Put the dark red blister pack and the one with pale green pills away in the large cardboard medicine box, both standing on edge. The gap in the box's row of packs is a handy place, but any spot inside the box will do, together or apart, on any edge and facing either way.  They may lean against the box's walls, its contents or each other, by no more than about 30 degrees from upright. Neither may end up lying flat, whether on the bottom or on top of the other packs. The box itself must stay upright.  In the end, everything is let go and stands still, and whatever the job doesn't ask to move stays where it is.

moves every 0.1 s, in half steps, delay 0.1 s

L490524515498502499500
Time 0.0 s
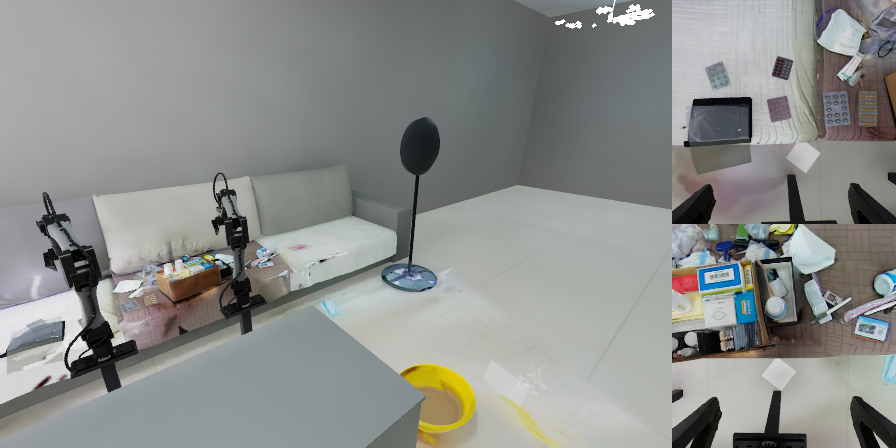C519 R351648641471591530577504564094 L220650544469586541580500560093

L478548528498506499500
L470570540497508498500
L473554535496508499500
L470550540499510502495
L469550541500510503495
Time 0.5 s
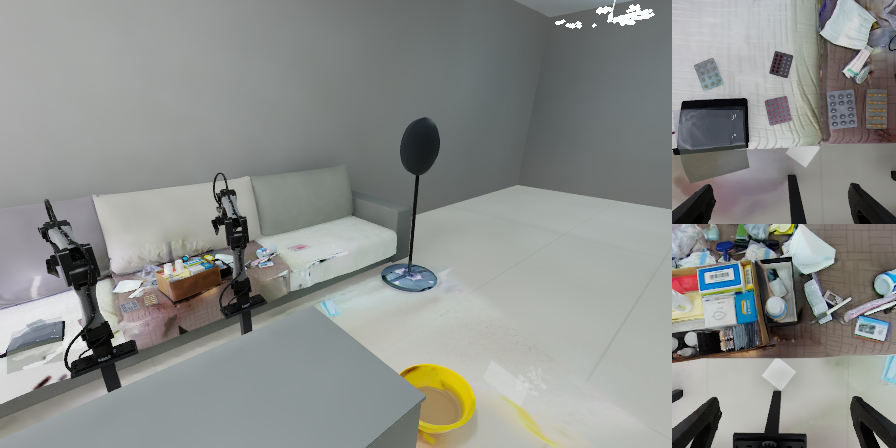C519 R351648641471591530577504564094 L216660548473588539581499559092

L465566544499510502500
L474552538497508500500
L472552539499510502495
L470552543500510503500
L466566545499512502500
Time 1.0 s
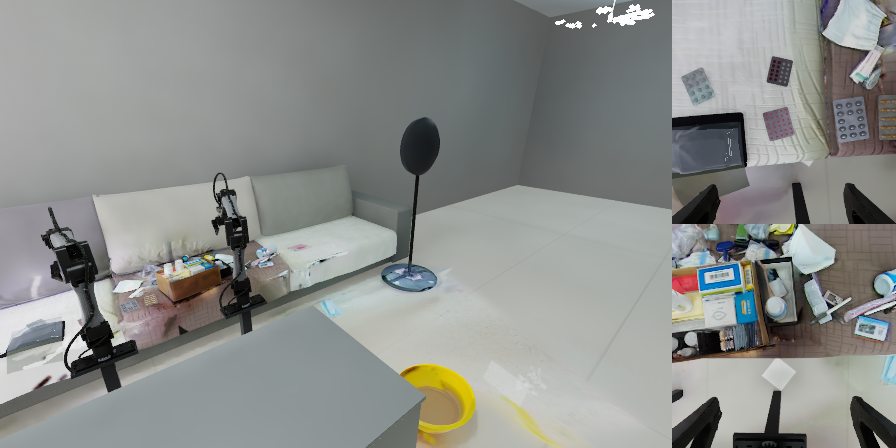C519 R351648641471591530577504564094 L211671555474589539583500555086

L475554536498510499500
L474554538498510499500
L472554539500510500500
L470568547498512499500
L480558535498510499500
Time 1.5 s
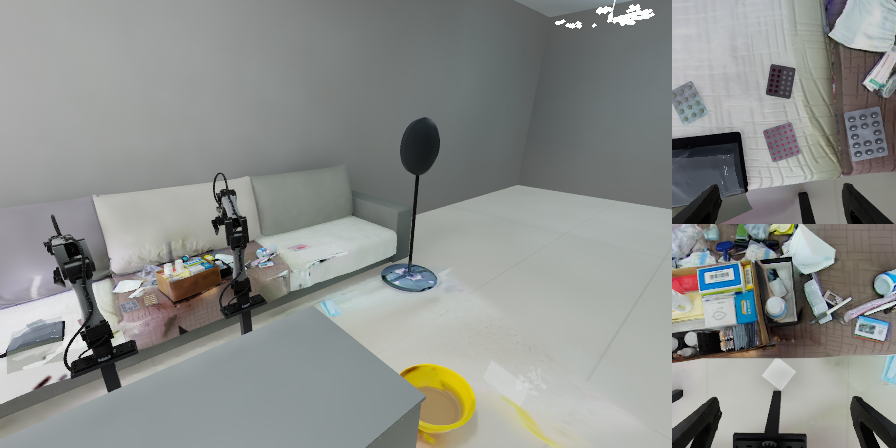C519 R351648641471591530577504564094 L204682562476589538586501552085

L479558537498512499495
L478558538498512499495
L471568548498512499500
L481556538500510497500
L477550540501510498495
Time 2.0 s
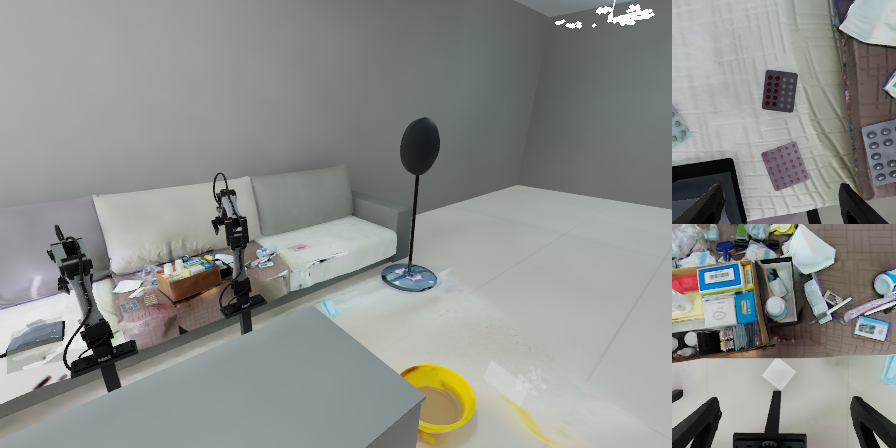C519 R351648641471591530577504564094 L200696569480591535588501547080

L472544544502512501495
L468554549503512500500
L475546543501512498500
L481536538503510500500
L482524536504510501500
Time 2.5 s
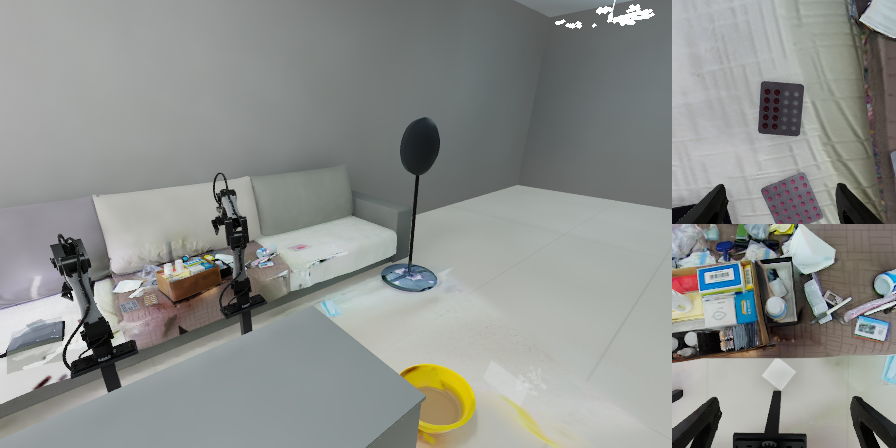C519 R351648641471591530577504564094 L195708575483593534590501543076

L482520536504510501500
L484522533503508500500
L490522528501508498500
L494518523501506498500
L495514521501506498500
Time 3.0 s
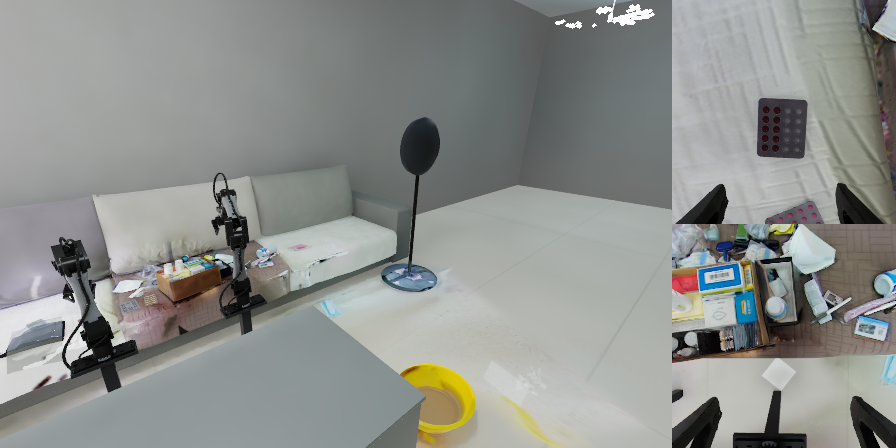C519 R351648641471591530577504564094 L192712579483592534592502540076

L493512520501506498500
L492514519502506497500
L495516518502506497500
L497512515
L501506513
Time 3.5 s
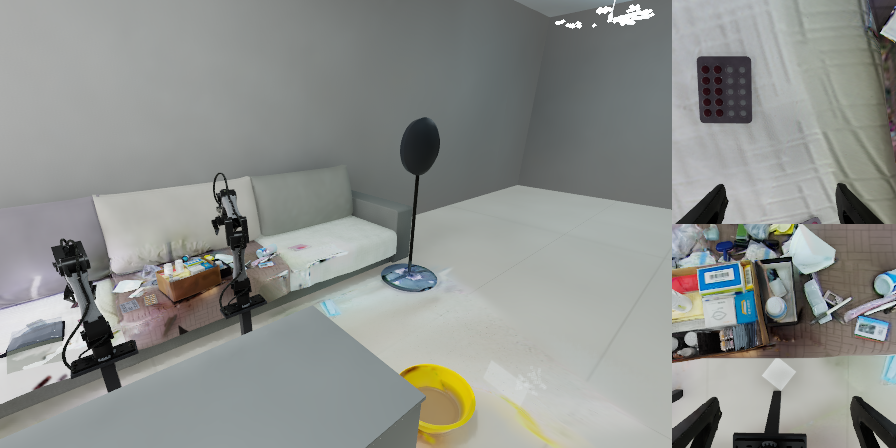C519 R351648641471591530577504564094 L190715581484593534592502539076

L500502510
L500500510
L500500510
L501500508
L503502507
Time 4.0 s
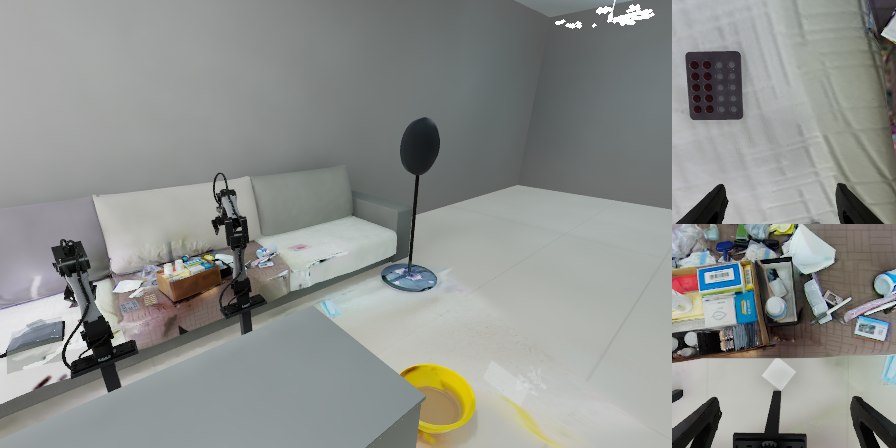C519 R351648641471591530577504564094 L190715582484592535592501538076

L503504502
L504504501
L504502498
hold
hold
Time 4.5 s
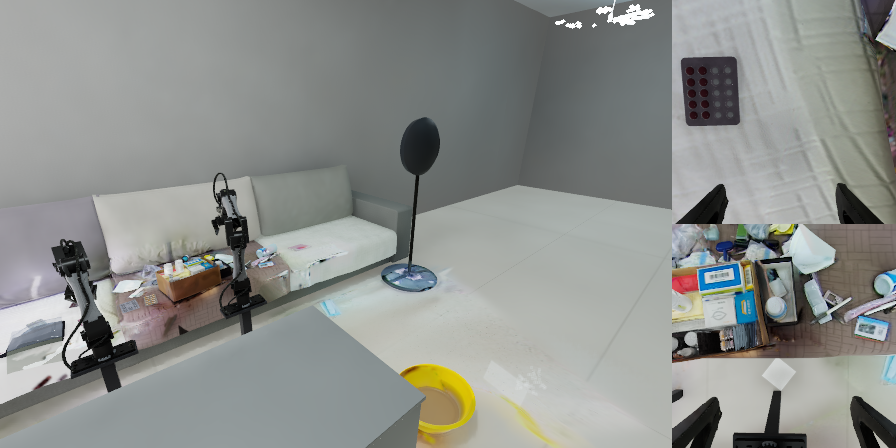C519 R351648641471591530577504564094 L190716583486592536593500537076

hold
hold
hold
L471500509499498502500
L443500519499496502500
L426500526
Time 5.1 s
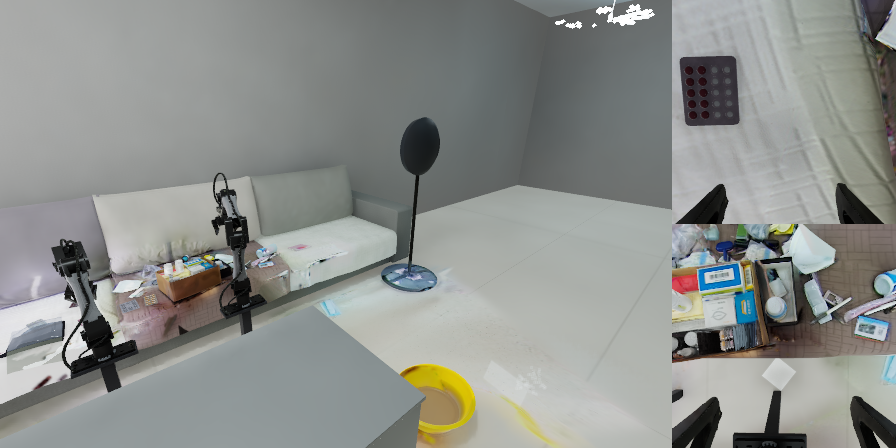C519 R351648641471591530577504564094 L189715584486592536593500537076

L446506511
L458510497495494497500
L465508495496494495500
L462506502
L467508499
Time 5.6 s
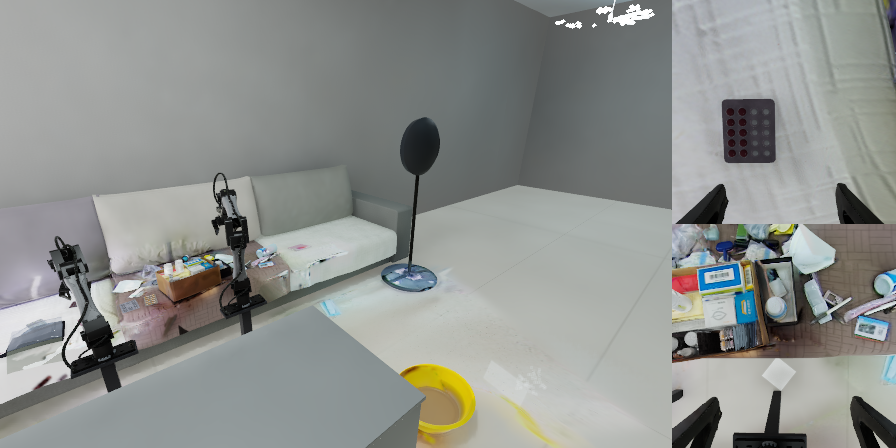C519 R351648641471591530577504564094 L178715589484592536592501539076

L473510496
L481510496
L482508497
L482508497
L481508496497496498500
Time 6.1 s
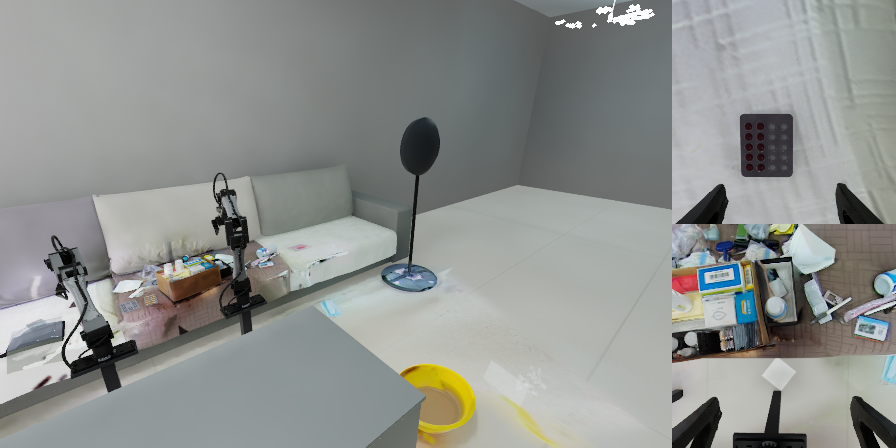C519 R351648641471591530577504564094 L173715591484592536592501539076

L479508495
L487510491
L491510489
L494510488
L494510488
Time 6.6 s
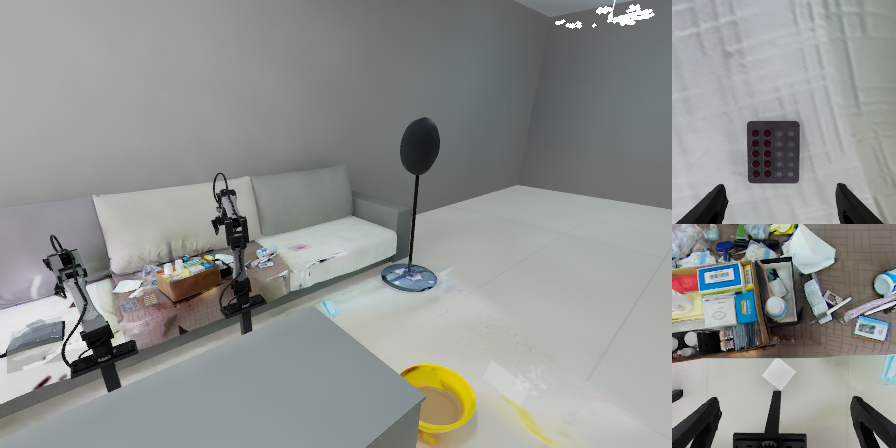C519 R351648641471591530577504564094 L171715592484592536592500539076

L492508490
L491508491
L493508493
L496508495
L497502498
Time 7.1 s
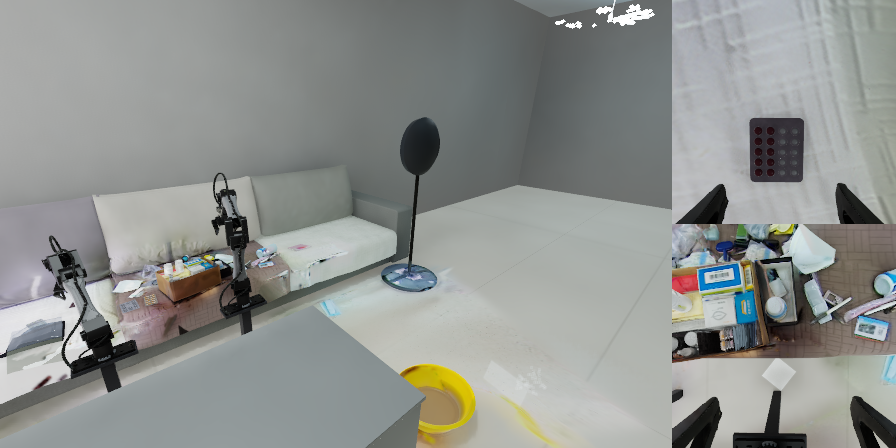C519 R351648641471591530577504564094 L170716590485593535592500540076

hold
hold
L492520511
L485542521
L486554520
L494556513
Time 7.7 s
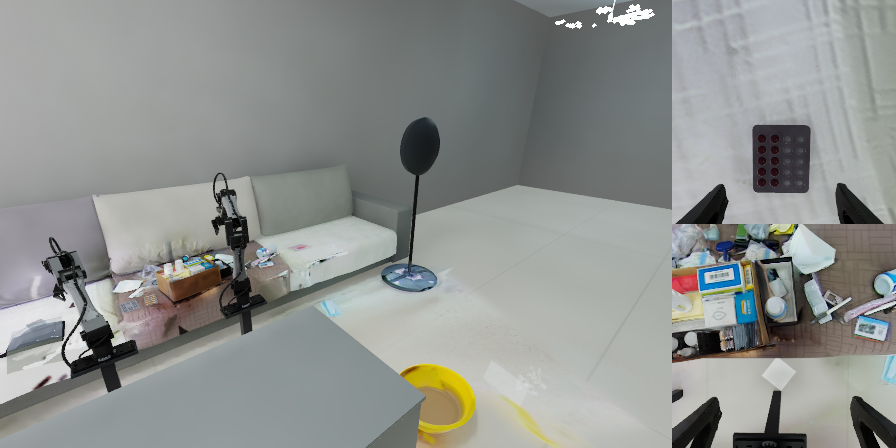C519 R351648641471591530577504564094 L169720592485593534591500540076

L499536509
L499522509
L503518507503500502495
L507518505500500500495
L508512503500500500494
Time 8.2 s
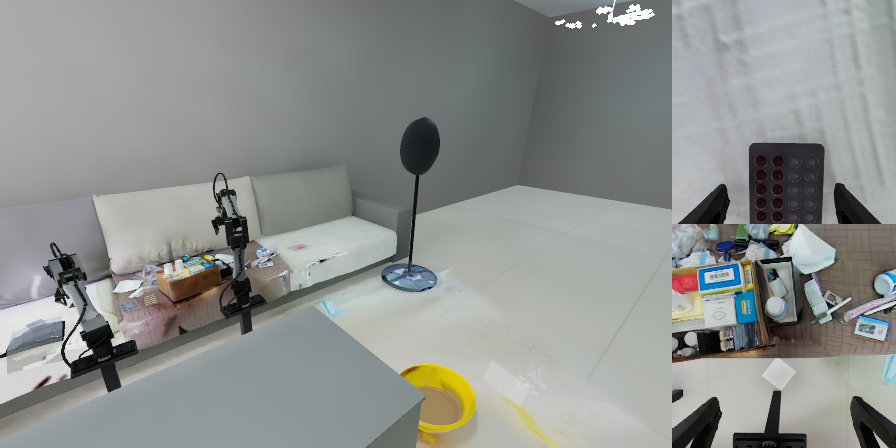C519 R351648641471591530577504564094 L167725592484593535591500540073

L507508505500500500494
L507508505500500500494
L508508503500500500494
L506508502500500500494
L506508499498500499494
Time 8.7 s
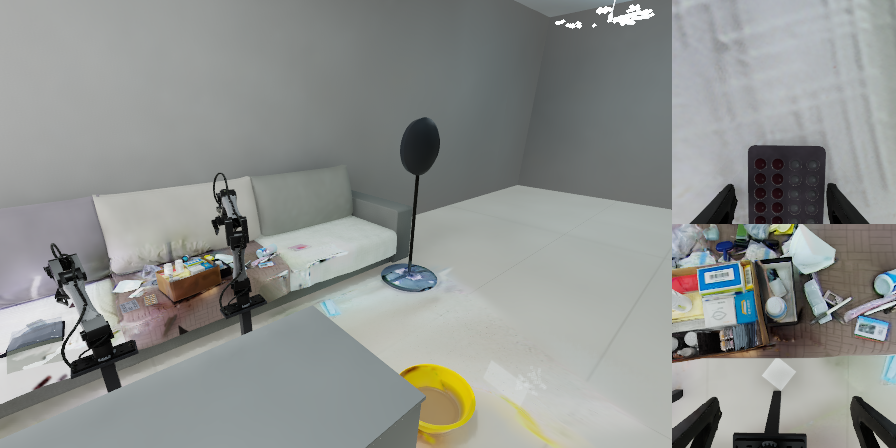C519 R351648641471591530577504564094 L167726593484592535591501541062

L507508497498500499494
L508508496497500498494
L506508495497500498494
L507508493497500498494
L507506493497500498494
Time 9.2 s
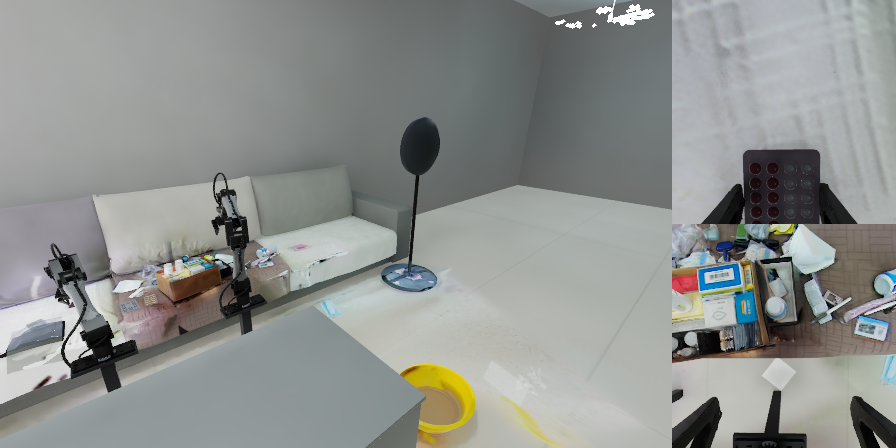C519 R351648641471591530577504564094 L167726593483592536591501541052

L507508493497500498494
L507508493497500498495
L506508492497500498495
R485506490496500502495 L519480491496494495507
R471510479491500506495 L530452489494490491500
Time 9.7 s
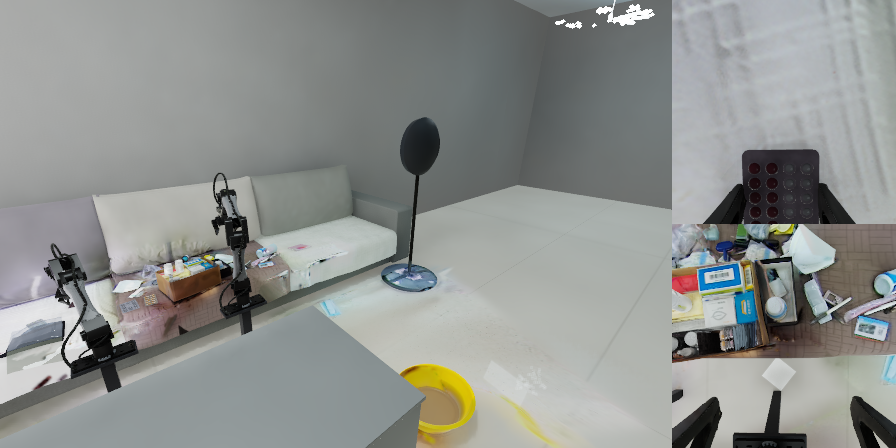C519 R351648641471591530577504564093 L167726593483592536591501541051

R459516471489502509500 L540426489494486488500
R466512476490502508500 L536424491496488492500
R459512471489504512495 L546406493497482490500
R448510466488506514495 L553392498500474493500
R451510468490504515500 L544394499503476495500
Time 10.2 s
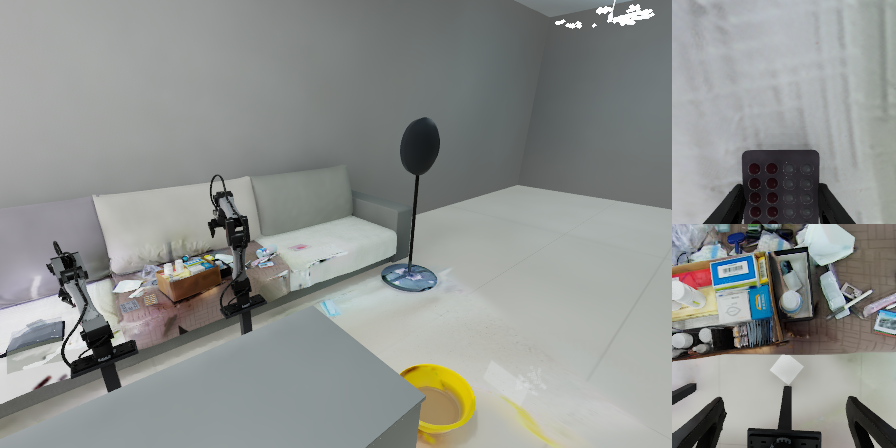C519 R345652637469592523577510563086 L174723591488595529587496548052

R445508464489504516494 L557402499503468492500
R439510462486506520495 L568416494499460487500
R449504469490504518500 L553438491498468489500
R445504467489506519495 L559442492498464489500
R442504464488506521495 L567440491499460487500
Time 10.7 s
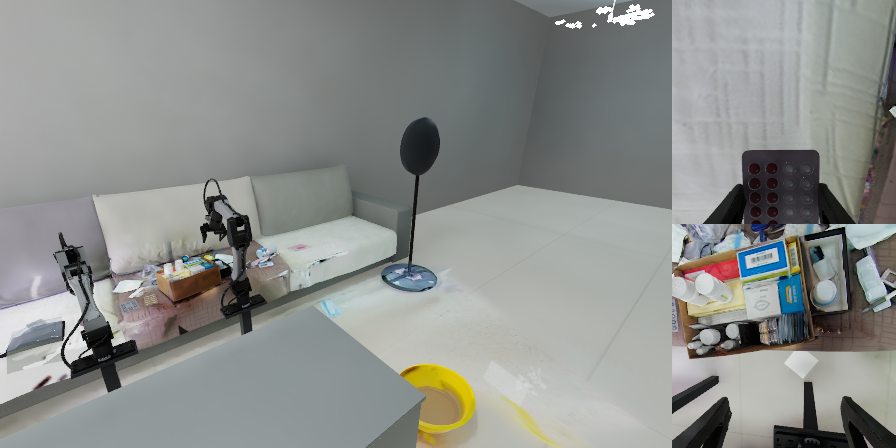C519 R336656630465592515576519561079 L186714590491597524577491563052

R447502468490504518500 L555440492500468490500
R444504465487504518494 L559430492501464491500
R438504464486506520495 L565430494500460490500
R446504469487504518500 L555438492501466491500
R442506467486506520494 L563436493500464490500
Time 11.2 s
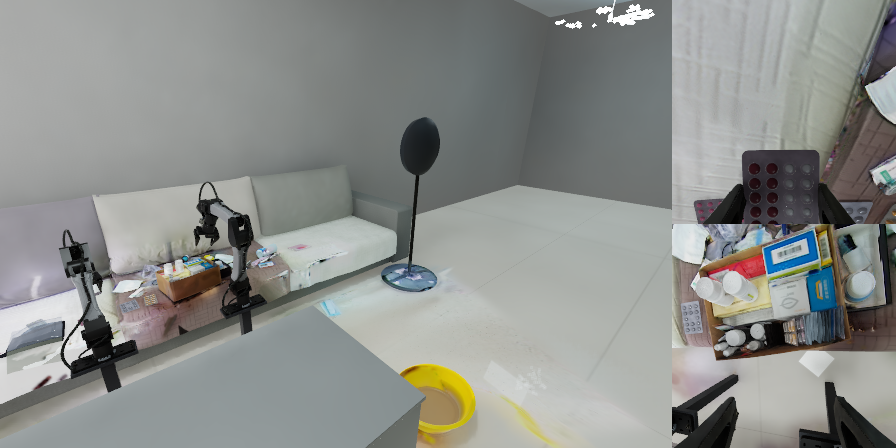C519 R327659623459591508576529559070 L198711588496598518561488578052

R436508465485506521495 L570438490499460487500
R444506468487504518500 L560444491501466488500
R441506466486504520494 L566440490499462487500
R434506466483504520495 L575438491499460484500
R443506470486502517500 L561444489500466486500
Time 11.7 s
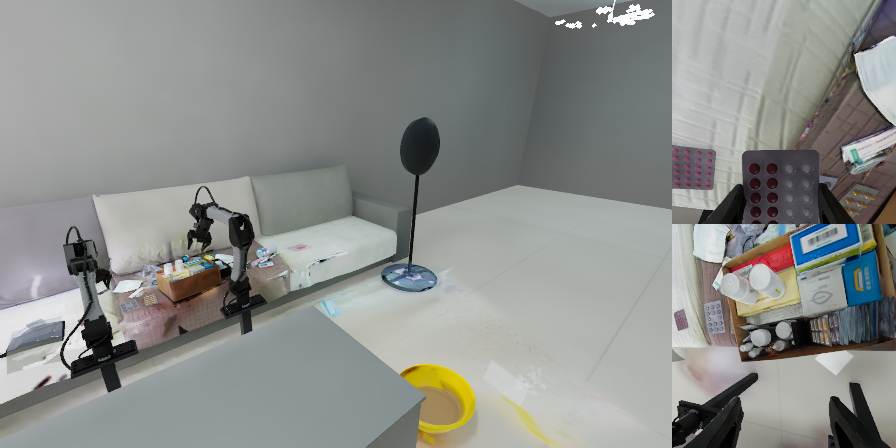C519 R318662617453588502575539554062 L210707586499599514543488589052

R437506468485502519495 L573442490500464483500
R430510463485504519495 L578442489500460483500
R441510469487502515500 L564448489500466486500
R435512467484504516494 L570444488499462484500
R431512466482504519495 L578442489498458482500
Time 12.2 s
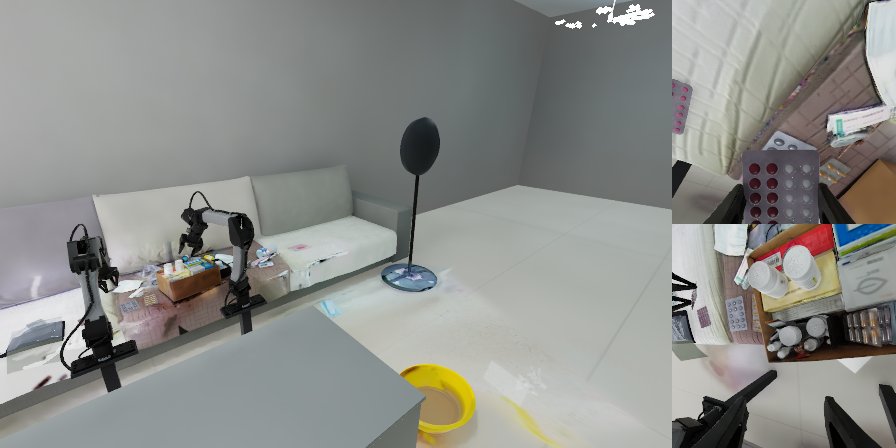C519 R309665610447585495572548549055 L224703585506599511523488597051

R439510469486502517500 L565448487499466484500
R435510464483502517494 L575446487498464482500
R429508462482504519495 L581444486498460482500
R439506469486502517500 L566450485499466484500
R435510464483502517494 L572446484498462482500
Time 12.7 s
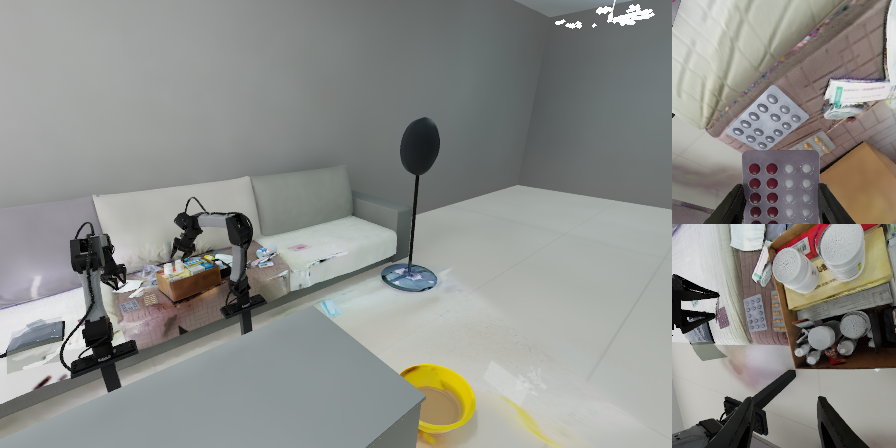C519 R300669604441580488570557543046 L237700583513599509501490600051

R429508462483502520495 L578446486498458479500
R440506468486502517500 L566452485498466482500
R438506466486500517494 L571450486498466482500
R439502469486502517495 L567450488497466483500
R438504466486500517500 L566452485497466483500
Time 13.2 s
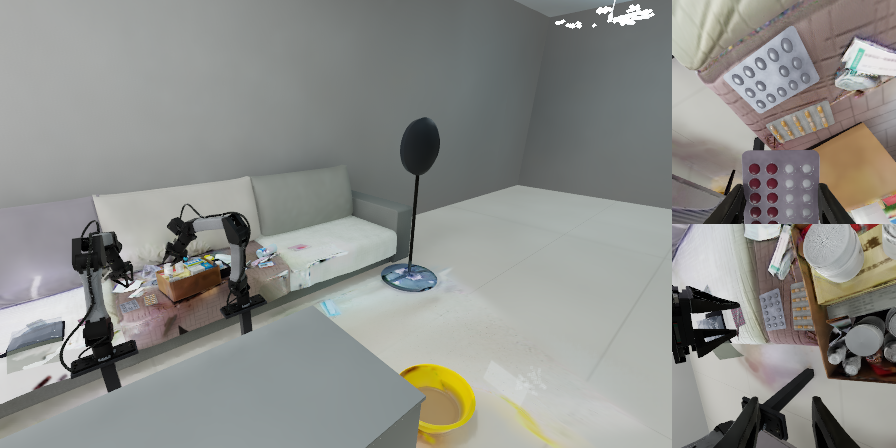C519 R291673598436575483567565537037 L250696582520598510481494598051

R452502474488500514500 L550456488499474487500
R459500479491500513495 L542460488499476487500
R462498481491500513495 L536462491501478488500
R464500478492500511500 L537464489501480488500
R468502480493498510500 L533462491501484491500
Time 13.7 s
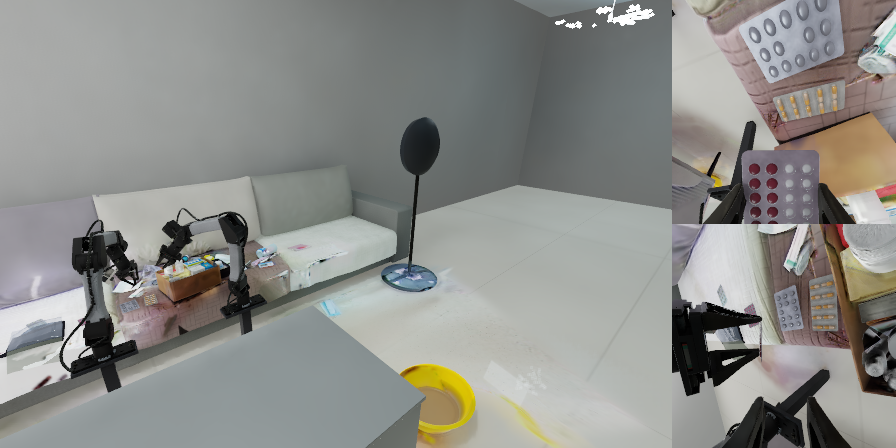C519 R284674594432571480564570532032 L259693581524596510466499594051

R471502482493498510500 L532462493503486492500
R473500483493498510500 L531462495505488493500
R473502483494498508500 L527464492505488493500
R472502481494498508500 L526464494506488492500
R475500483494498508500 L523466494505490493500
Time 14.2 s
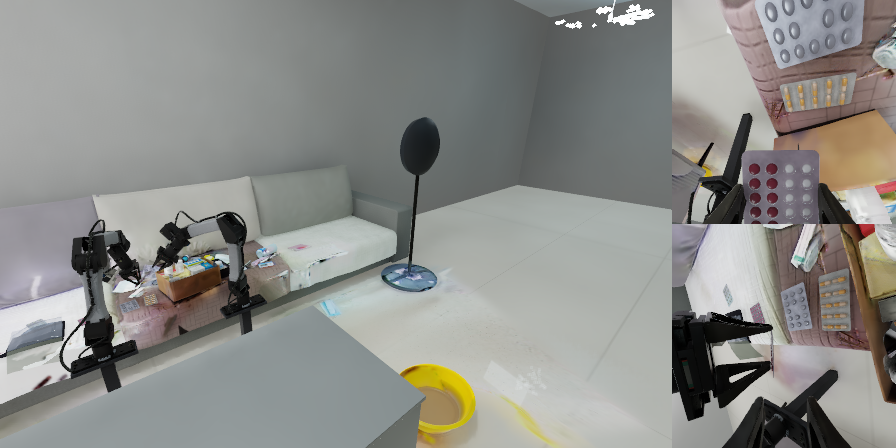C519 R281676592431568478562573530032 L263692581526596511459501591051

R482498487495498507500 L518468495505494493500
R484498491498498506500 L513468495505496496500
R486498492498498506500 L511470495505498496500
R489500492499496504500 L509470494505498496500
R489500492 L509470494505500496500
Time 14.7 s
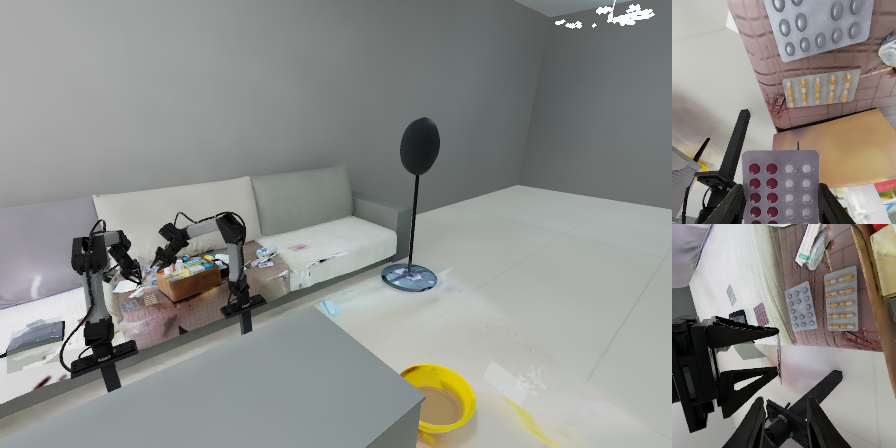C519 R280676592429567478561574528032 L265691581527596511456502590051

R491500491 L509472494
R493498495 L506480495
R497498498 L504488498
L502494501
L500496503
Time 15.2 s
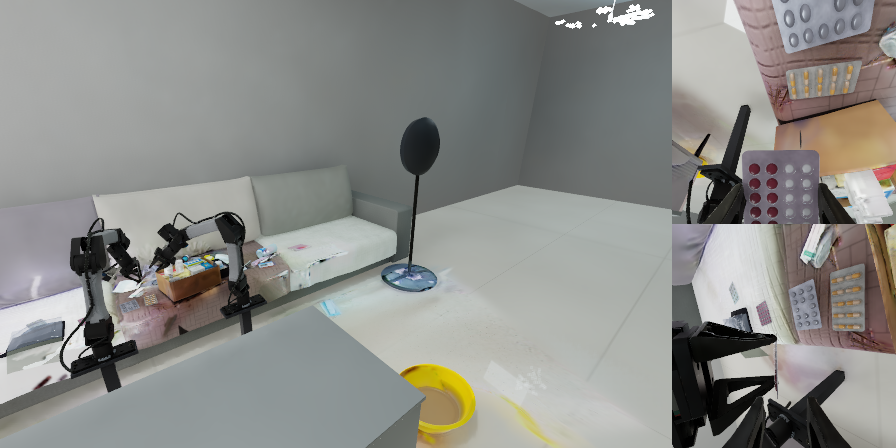C519 R279676591429566476560575529032 L266688580529595513456501590051

hold
hold
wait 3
R482504495
R462508488498500499500
R453514487498502499495
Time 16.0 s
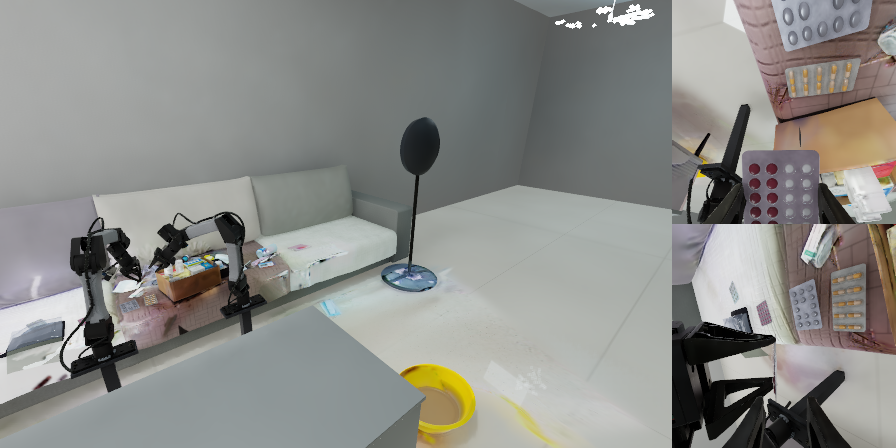C519 R278677590430567475560574529032 L266687580529595513456501590051

R452506491499504504495
R461494500501506508494
R466488503501506508495
R474486506503506507494
R478484507503506507495
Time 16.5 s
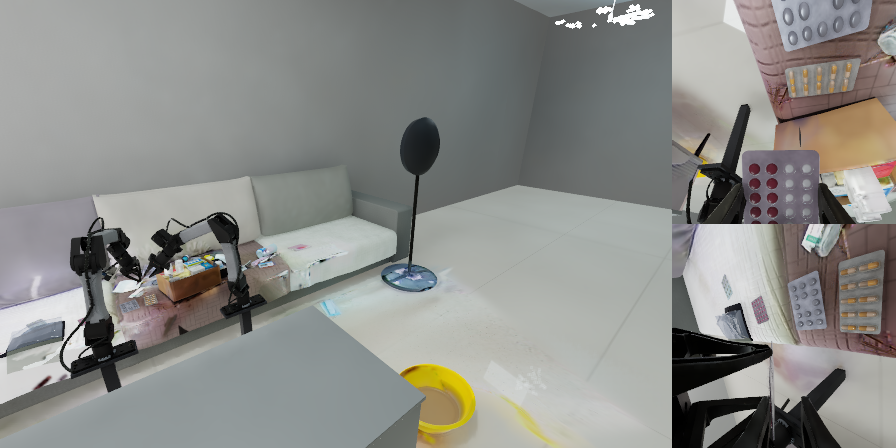C519 R272682587431567473561574529023 L266687580529595513456501590052

R483480507501506506494
R486482510501506506494
R487482508502506504494
R489484509502506504495
R490486508500506503495
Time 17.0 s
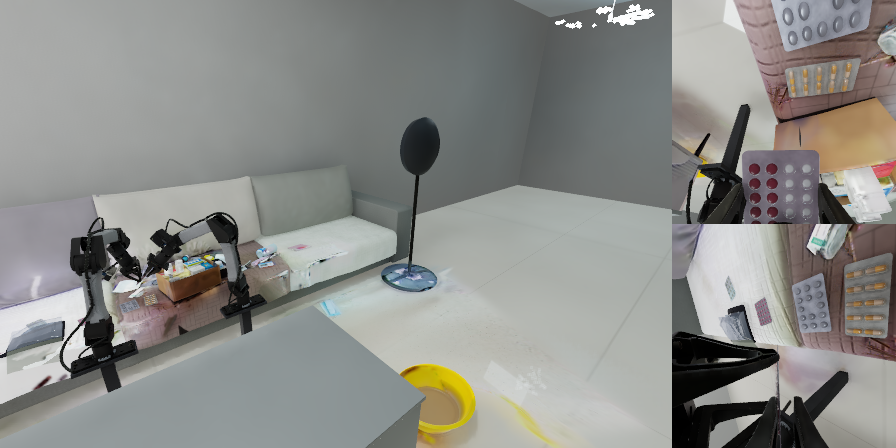C519 R271682587430566473560575529013 L266687580529595513456501590052

R494490505502504501495
R498496503500502500495
R497496500
R497496500
R497496500
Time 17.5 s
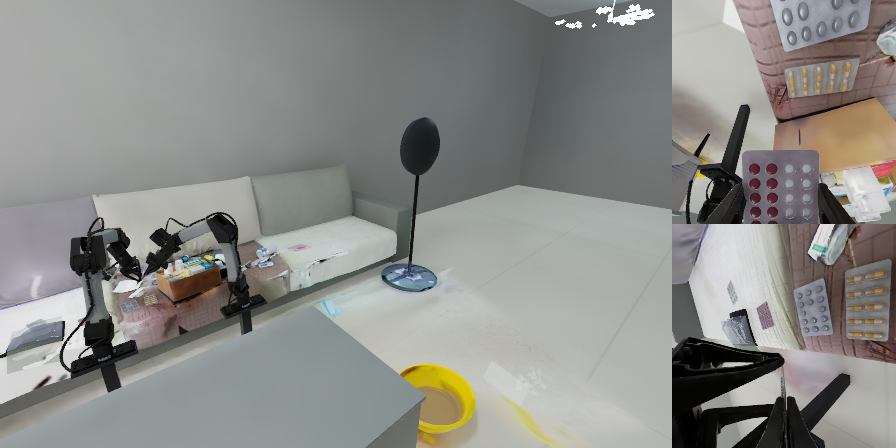C519 R270681588429566475560575528004 L266687580529595513456501590052

R497496500
R497496500500500503507 L500502500500500500519
R497496500 L500502500500500500519
L500502500500500500512
R503502500
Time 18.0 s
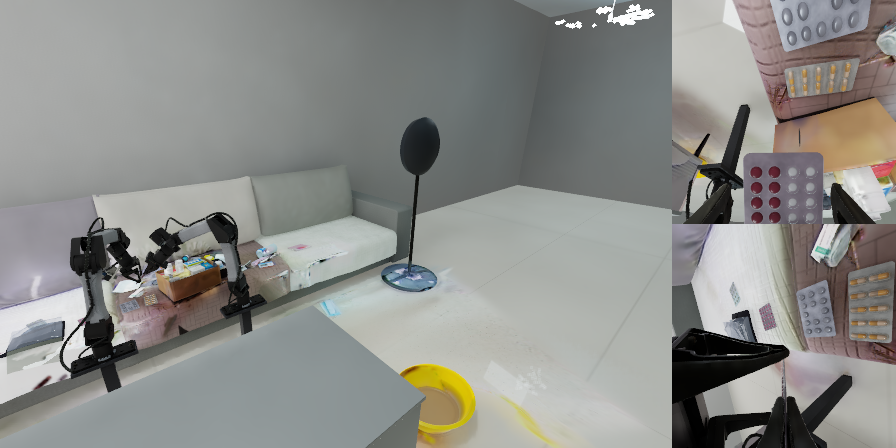C519 R269680588429566475559575528004 L266687580529595513456501590069

R504504498
R504504498
R515488506 L472506488
R528472512 L445512474499502502500
R539456518 L426516463500504503500
R544452524503496495500 L415524458499512509500
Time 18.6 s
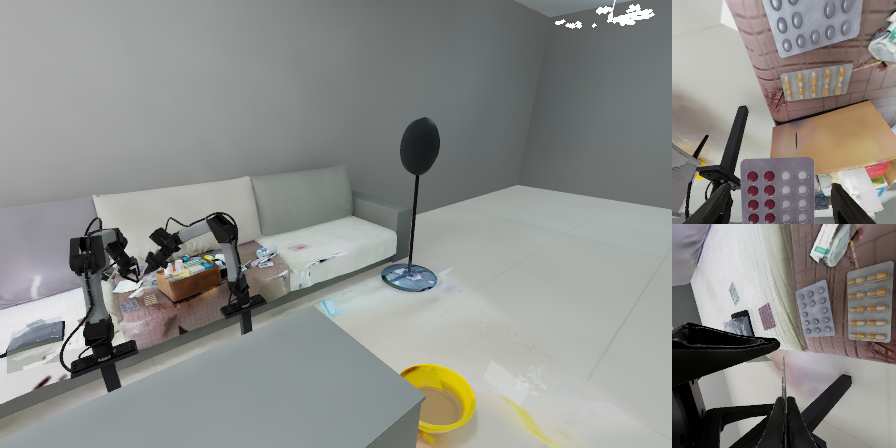C519 R270680588429566476560575528004 L262688579528595515455499590070

R543450525507494493500 L419530455497524515500
R543462523510490490500 L422530458496532519500
R548482519509488484500 L419536458493534520500
R551492521509486480500 L415540458492534521500
R552496524510486478500 L409540459494534523500
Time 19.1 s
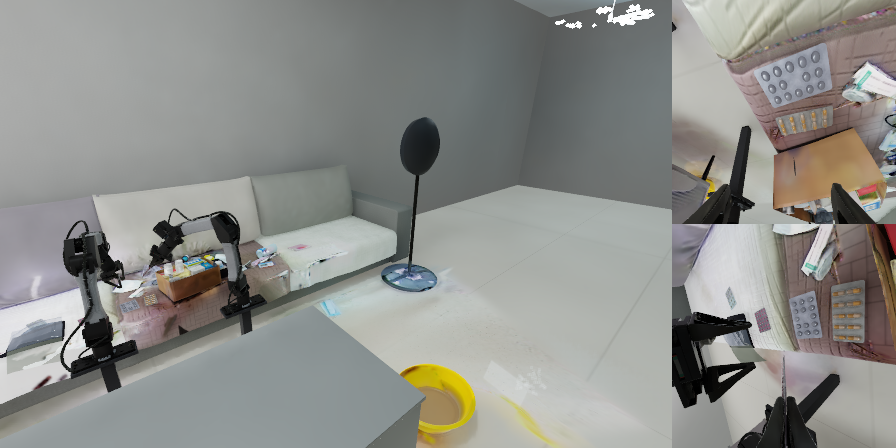C519 R275674594432570478563570533004 L245691574521597515465494593070

R550498523510484478500 L408536460496534524500
R550508523510484475500 L406534463494536525500
R550518526510486472500 L405536465496536527500
R550524526511486471500 L404534467496536527500
R551524528512486469500 L401532470499536526500
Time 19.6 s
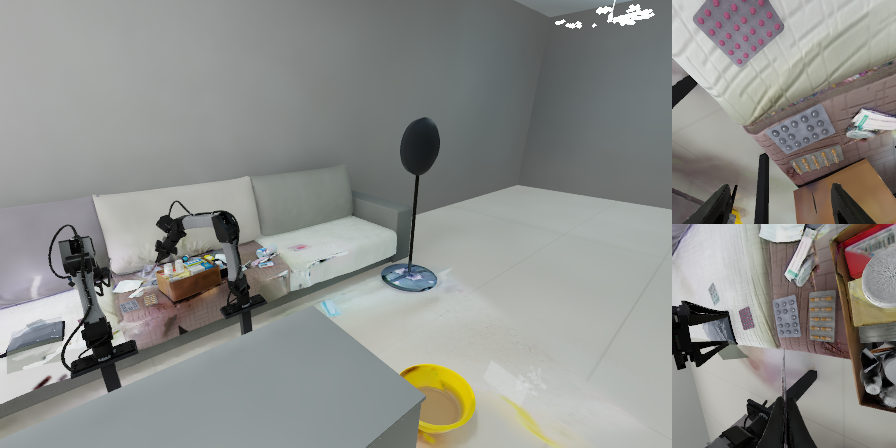C519 R280671600440578480566562542004 L228697567511599510482492598070

R551522528512486469500 L400532469498534528500
R550518530512488472500 L399534471498536528505
R553520529512488472500 L399532471498536528505
R554520531512488469500 L399532471496536527500
R553518529512488469500 L399532471496534527500
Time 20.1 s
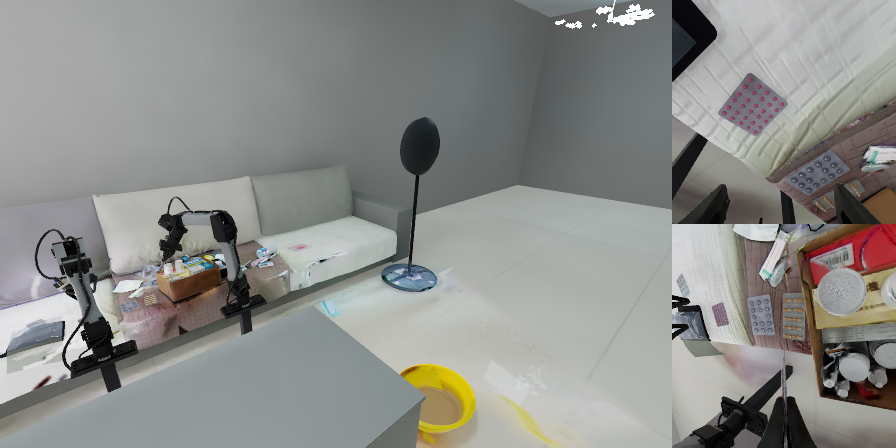C519 R285672605451586483570550551004 L210702562499599510500490599074

R553518529512488469500 L397532472498534528500
R554520528512488469500 L395528475499534529500
R552520527511488471500 L394526474499534529500
R550520526511488471500 L394528474499534529500
R550518526511488471500 L392528476499534529500
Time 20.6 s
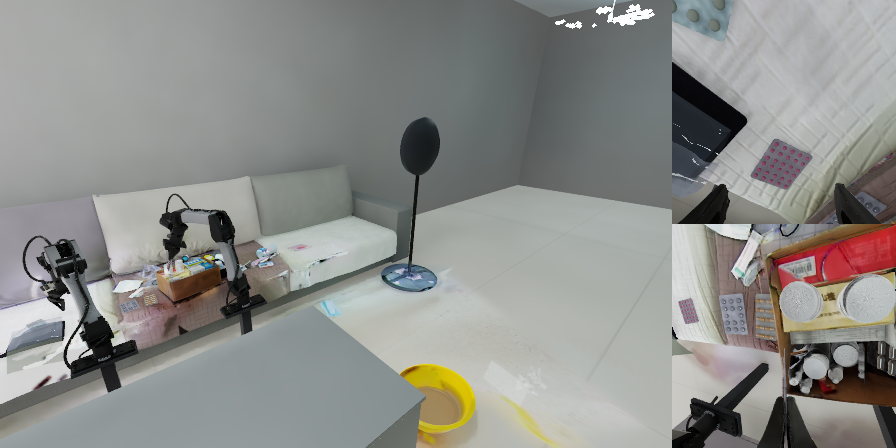C519 R290673611463592488572536559004 L193707556489599512518491598074

R557522530510490472500 L390524476498534530500
R563524539508492474500 L388522478498534530500
R566528541506492475500 L393520481498534530500
R558526529503494478500 L417514486499526526500
R552530519500492478500 L426512487500524522500
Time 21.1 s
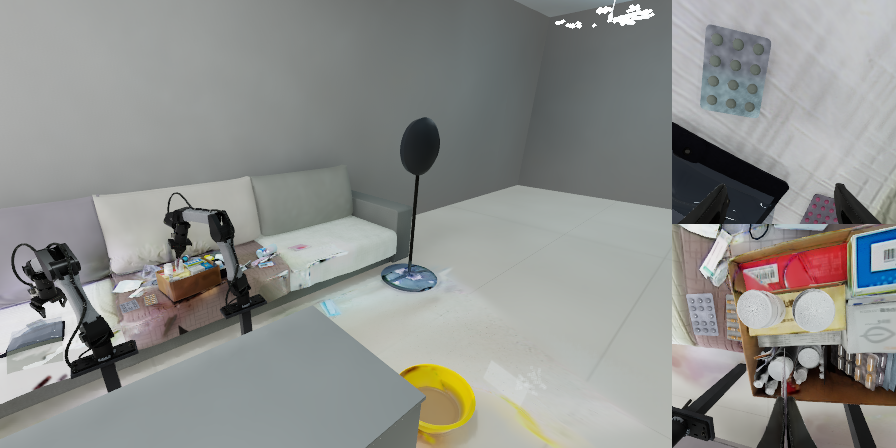C519 R295674619472596494573525564004 L176713551479597515536494593074

R550532513499492480500 L434508490501520520500
R548532512498494482500 L436510490499518519500
R546530510498496482500 L442510491500516517500
R541524507499496484500 L449508493500514514500
R537520504498496486500 L453506497501512513500
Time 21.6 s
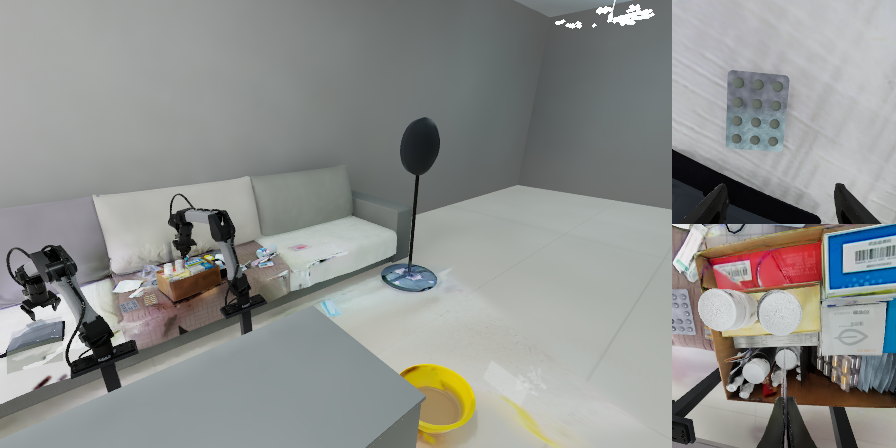C519 R299677623477597496572520567004 L167715549473595517545497589074

R535518502498496486500 L456504496501510513500
R535516502496498488500 L459504496501508513500
R535518502496498488500 L459504496502508511500
R535520502496498488500 L459504496502508511500
R532516500496498488500 L465504498500506510500
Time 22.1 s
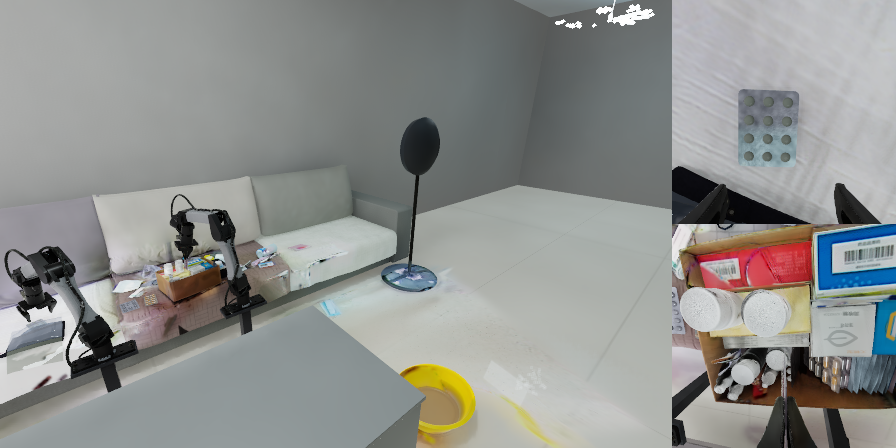C519 R301679624479598497571517568004 L163715548470594518550499587074

R528512498497498490500 L474504499501504508500
R525510496497500490500 L477502501501502506500
R526510494497500490500 L480502501501502506500
R526510494496500492500 L480502501501502506500
R525510493496500492500 L483502500
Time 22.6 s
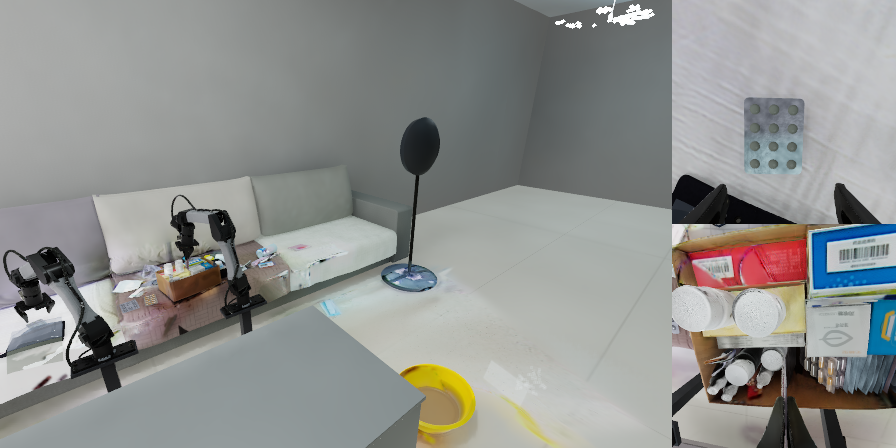C519 R302680625480598497571516568004 L161716548469593518551500586074

R522506493496500492500 L483502500
R516498494 L487500498
R511496495 L491498499
R507496497 L496498499
R503494500
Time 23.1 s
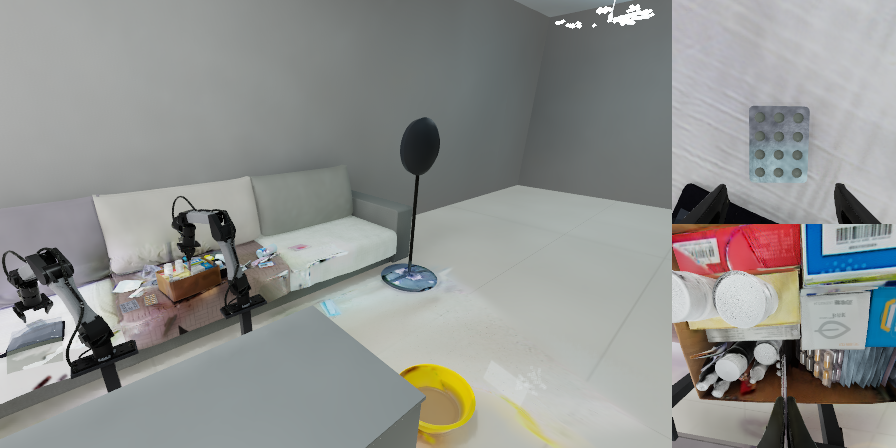C519 R305681624484599495572515568004 L159716548467593519551501586074

R500494500
R500494500
R497494500
R497494500
R497494500
R497496500
R497496500
R497498500
hold
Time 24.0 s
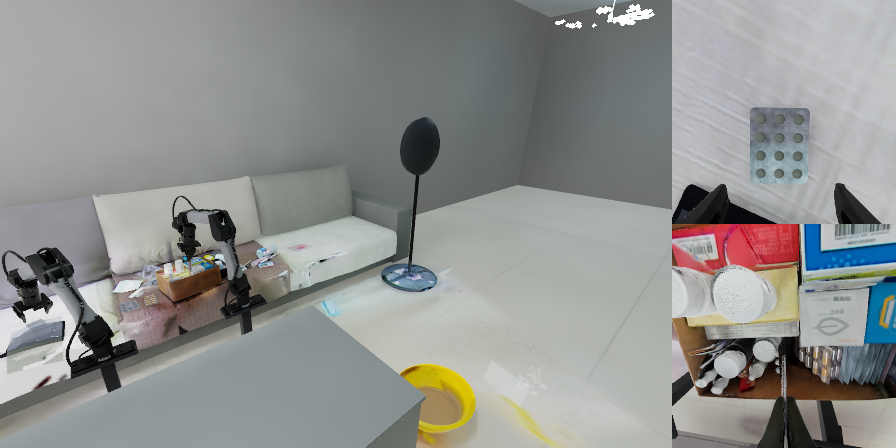C519 R305681624485599495572515568004 L159716548467592519551501586074

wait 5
R502514501 L487522508
R504530501 L471546514
R508544496 L474556513
R512554494 L484556509
R509552494 L493534503
R507548493 L495520504
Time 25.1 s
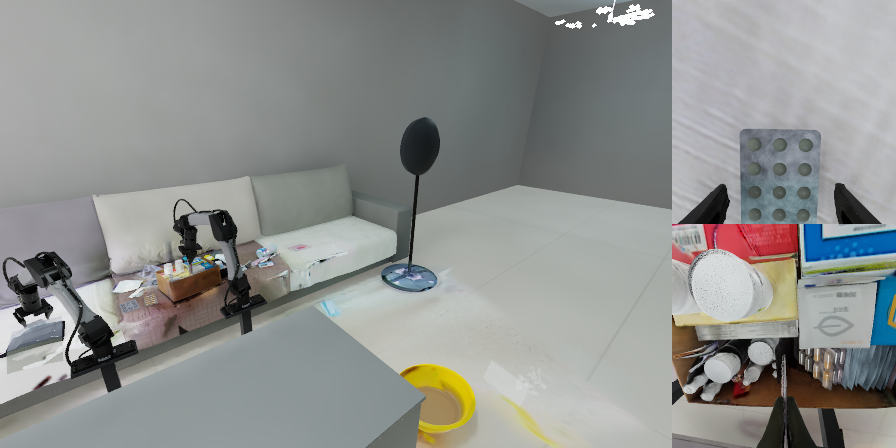C519 R307686623484599495572515568004 L156724549468593518551501586074

R503556495 L500516500
R502566497 L507518497
R500554500 L510518497
R497554500 L511516495
R496550502 L511516495
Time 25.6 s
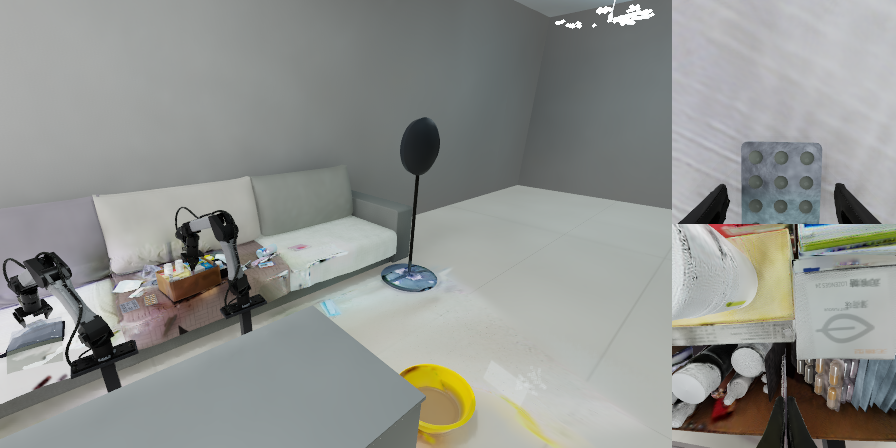C519 R308695622484599495572515568004 L154725550466592520551501586074

R500556500 L510514497
R501546498 L504508498
R500540500 L504506498
R500540500 L506506499
R505546496 L507508497
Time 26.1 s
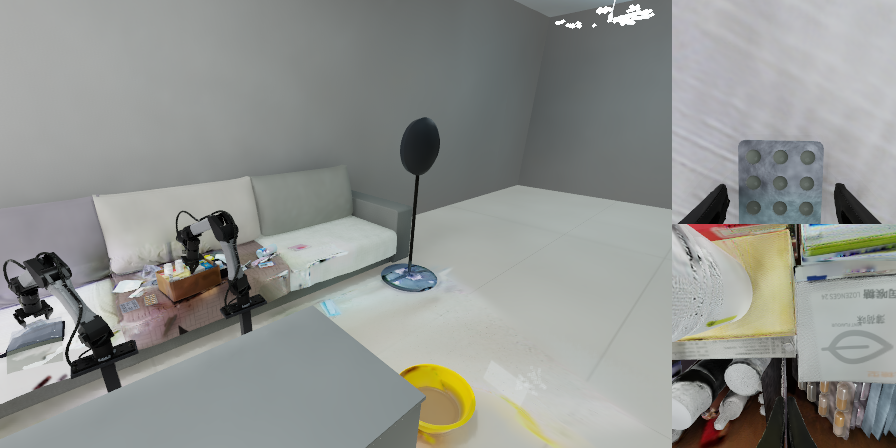C519 R307699623482598497571515568004 L154726550466592520551501586074

R506548495496502495500 L507506497
R507548497496502495500 L507506497
R505548496496502495500 L507506497
R505544496496502495500 L507506497
R505540496496502495500 L507506497498502496495
